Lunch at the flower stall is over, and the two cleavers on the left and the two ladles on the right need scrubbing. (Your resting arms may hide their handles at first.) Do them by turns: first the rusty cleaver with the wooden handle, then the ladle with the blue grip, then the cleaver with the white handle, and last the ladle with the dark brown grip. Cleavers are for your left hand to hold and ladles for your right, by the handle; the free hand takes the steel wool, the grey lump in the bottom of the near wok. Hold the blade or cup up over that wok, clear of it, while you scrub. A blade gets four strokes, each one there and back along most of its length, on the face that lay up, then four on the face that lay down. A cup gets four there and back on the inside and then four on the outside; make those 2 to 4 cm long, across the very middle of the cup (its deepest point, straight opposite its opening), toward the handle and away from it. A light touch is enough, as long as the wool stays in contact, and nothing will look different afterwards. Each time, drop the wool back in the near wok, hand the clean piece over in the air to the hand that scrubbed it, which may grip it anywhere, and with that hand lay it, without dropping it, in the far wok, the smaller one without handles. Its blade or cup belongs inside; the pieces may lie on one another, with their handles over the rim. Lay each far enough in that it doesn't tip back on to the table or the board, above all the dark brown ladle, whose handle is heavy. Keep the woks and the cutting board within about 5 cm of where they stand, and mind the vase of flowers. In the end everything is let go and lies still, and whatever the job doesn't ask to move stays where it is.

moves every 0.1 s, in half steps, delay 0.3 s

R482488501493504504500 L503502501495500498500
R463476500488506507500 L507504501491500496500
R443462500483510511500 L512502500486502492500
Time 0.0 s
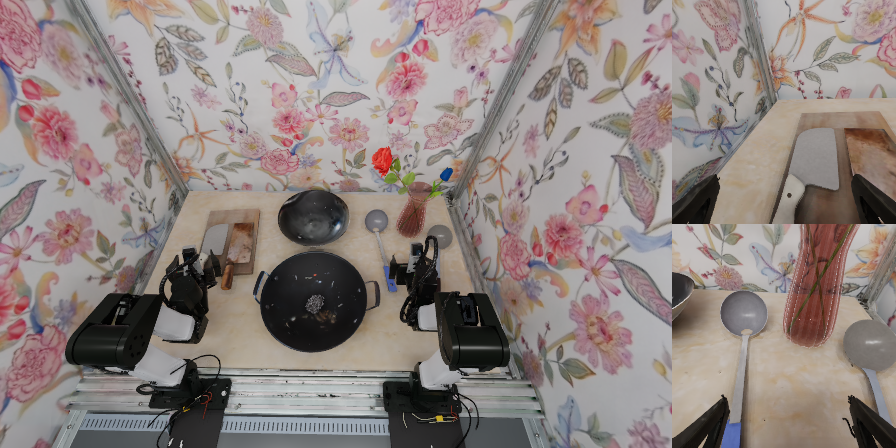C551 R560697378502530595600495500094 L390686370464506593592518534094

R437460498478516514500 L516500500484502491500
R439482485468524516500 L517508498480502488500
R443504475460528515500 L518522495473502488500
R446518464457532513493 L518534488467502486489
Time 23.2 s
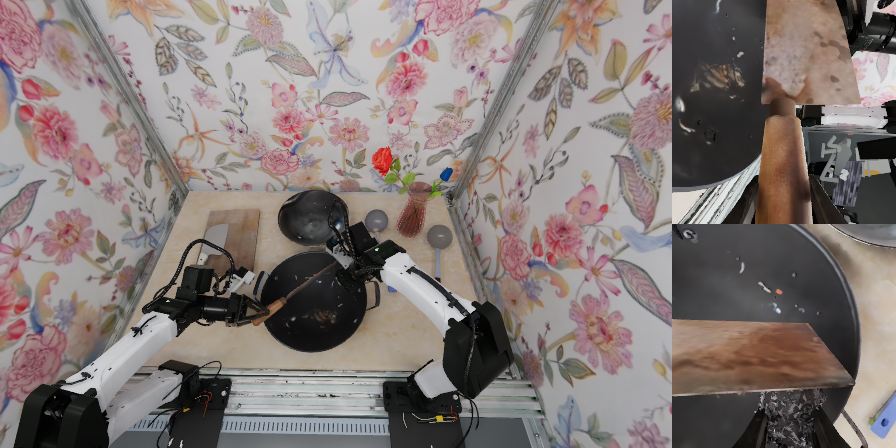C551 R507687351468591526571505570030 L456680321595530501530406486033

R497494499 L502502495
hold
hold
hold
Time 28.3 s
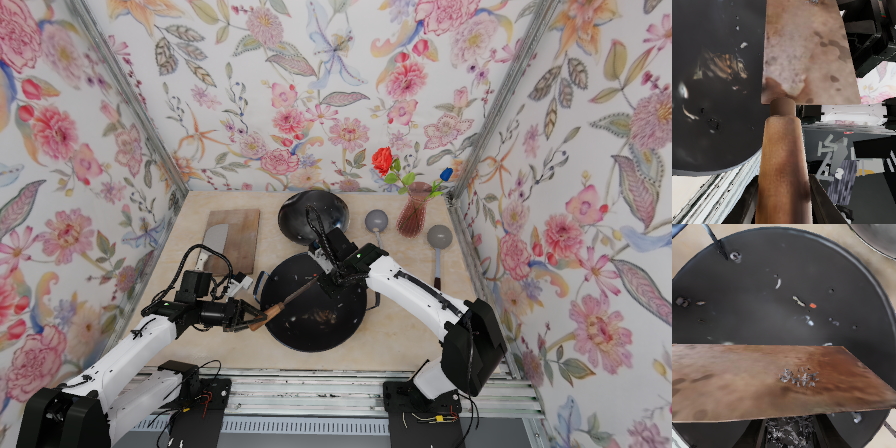C551 R496683346466591525571507570030 L454682318596529501529405489033

R451486477507500501490 L519492510
R441482464505502502490 L522494520500500496490
R439476460506504503490 L527500524
R442470466507508505490 L528506526493498499490
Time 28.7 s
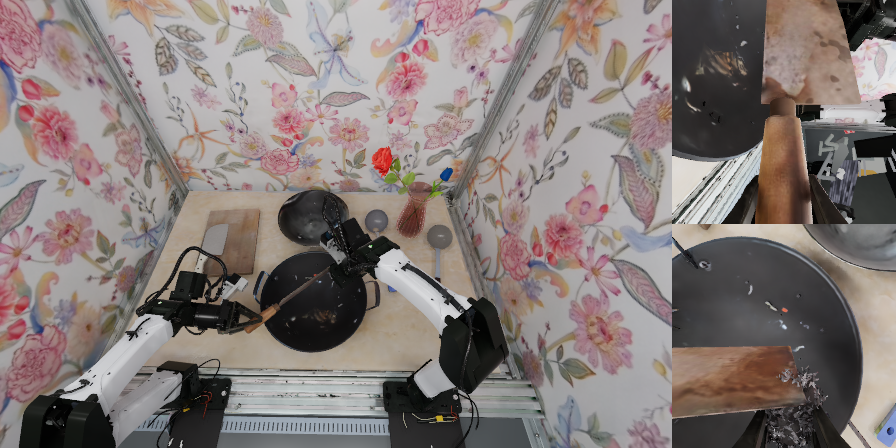C551 R500683352466590528572507569030 L452681317596529501529405488033

R434466463509510504490 L528508530494498501490
R429464462510506506490 L527510528495498503490
R425464464510504506490 L525514525
R428468469509504504490 L523514521498498505490
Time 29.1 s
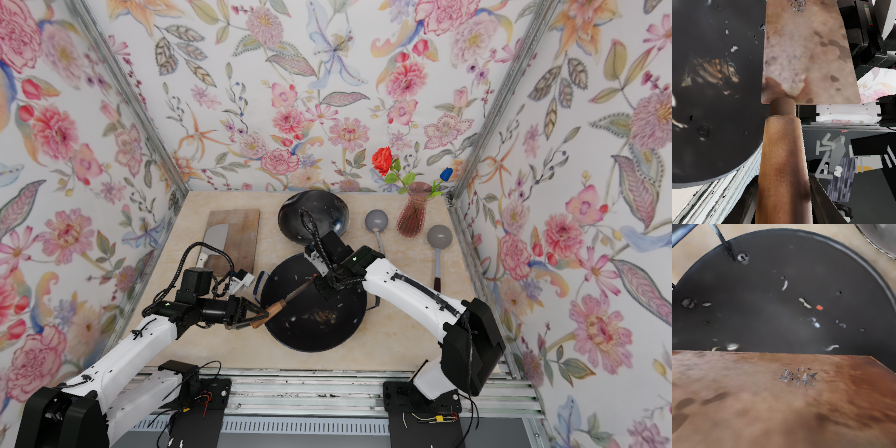C551 R491684342466591525571507570030 L457681320597526499526404487033

R468476508510502506490 L506510499497500504490
R509484550513500507490 L487504477497502504490
R528484567513500507490 L481500469
R540486576516498507490 L477496462
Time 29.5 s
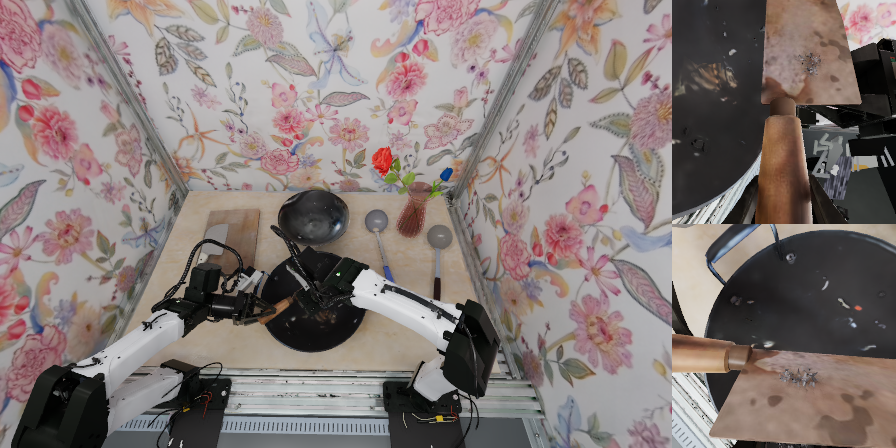C551 R481681332465591524568507573030 L460682323597526498526404490033

R538484573517494506490 L476492461500506500490
R543486577517492506490 L475488459499506498490
R545490582516496505490 L475482463501506497490
R543496582514496504490 L477476467503506496490
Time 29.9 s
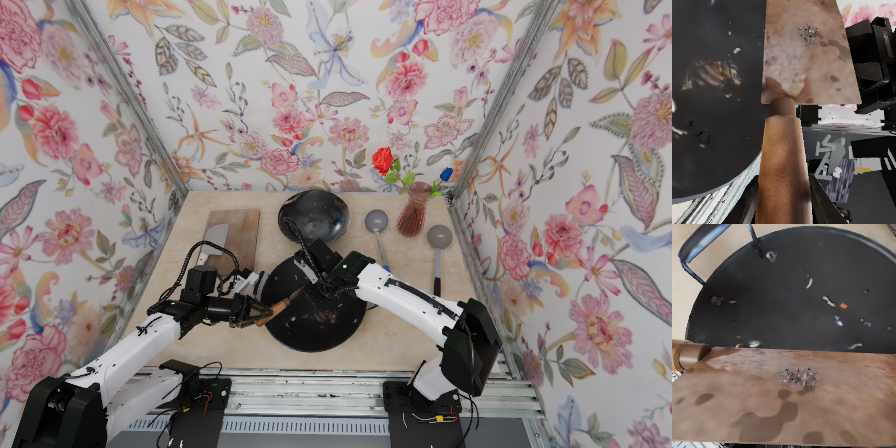C551 R488683338466591523570508571030 L458682321596528500528405489033

R543504579511498503490 L479474470502504495490
R524504555510496501490 L487478473500504496490
R484496513508498502490 L503486489500504496490
R452488474506500503490 L519490510500502496490
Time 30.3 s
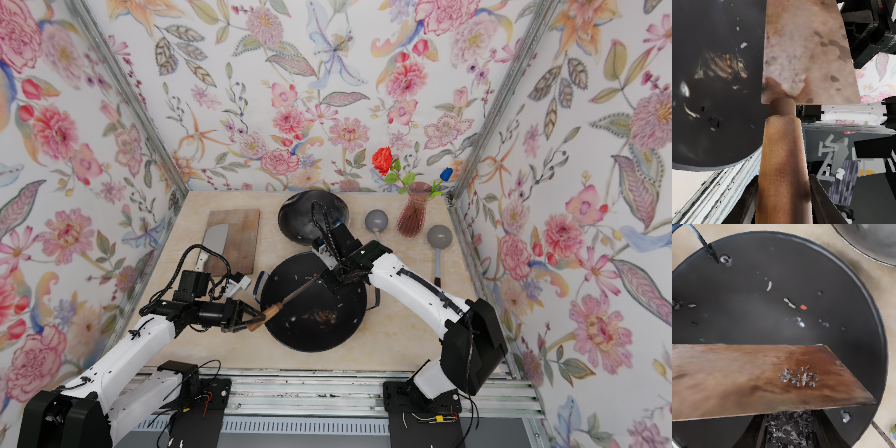C551 R498683349466590526572507569030 L453682318596529501529405488033

R444482465506502503490 L524494519
R439476463506504503490 L526500522
R440470467509508504490 L526506527
R434466463509508504490 L528508530494498501490
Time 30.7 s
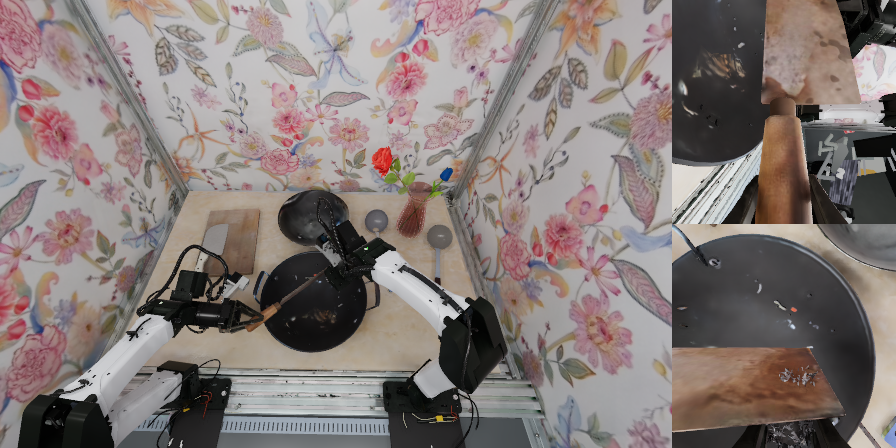C551 R497684349466590526571507570030 L453681318596528501528405487033

R429464462510506506490 L529512527495498503490
R426462465510504506490 L527512524496498505490
R425468468510504506490 L523514521498498505490
R466476509512502505490 L506510499497500504490
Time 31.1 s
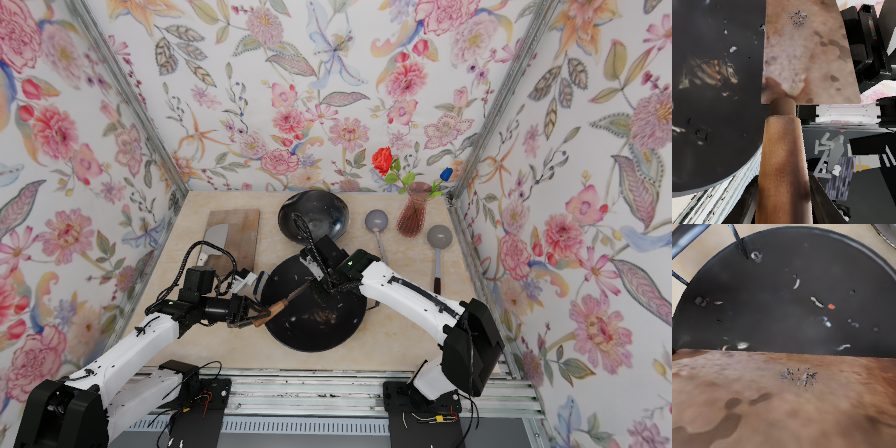C551 R488683339466591524570507571030 L458681321597526499525404488033

R507484551513500507490 L487504477496500502490
R526484568513500507490 L481502469
R541488578515498506490 L476498461498504501490
R540486572517494506490 L475496459498506501490
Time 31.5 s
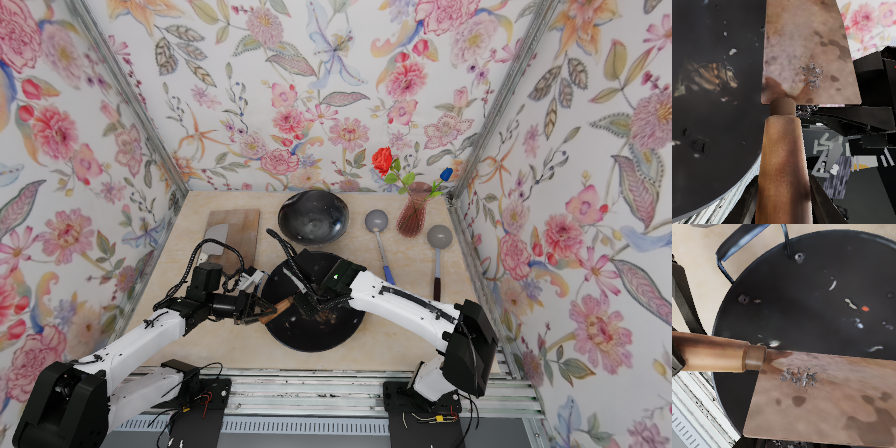C551 R481681332465591523568508573030 L460682323596526497526404490033

R544486576517492506490 L474492457497506499490
R543490582517494506490 L476484461499506498490
R543494582515494506490 L477476467503506496490
R540502576513494502490 L479474470503504496490
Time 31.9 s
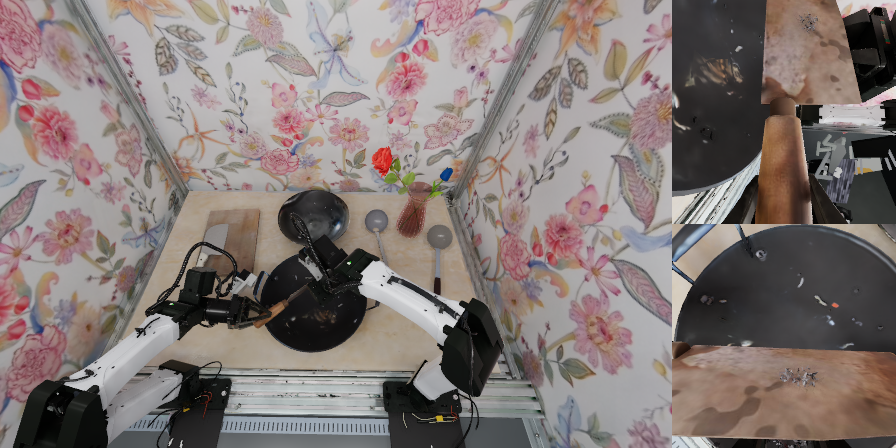C551 R490683341466591523570508571030 L456682320596528500528405489033

R528500546510494501490 L497482495503502496490
R514500517507492501490 L514490513503500496490
R504500498504492500490 L518492524
R511504491503494501490 L518500520
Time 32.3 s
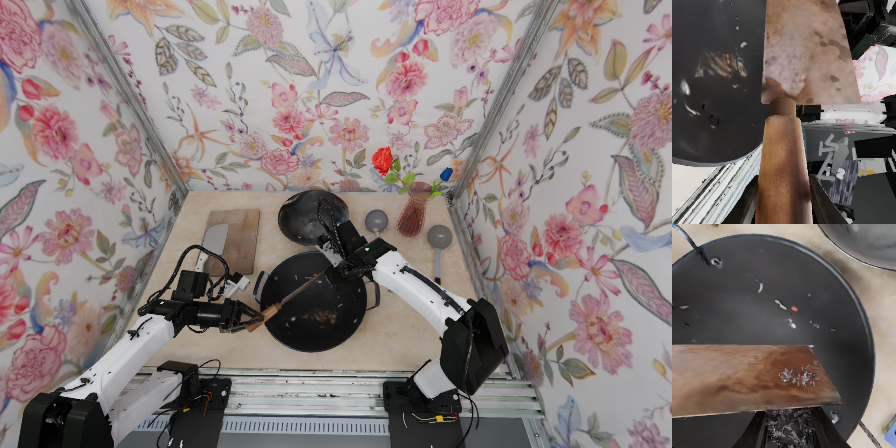C551 R500683352465590527572507569030 L453681318596529501529405488033

R521500493 L512506514496498502490
R526502493 L511508508
R525500495502498499490 L507510508496498505490
R517500498 L505512509
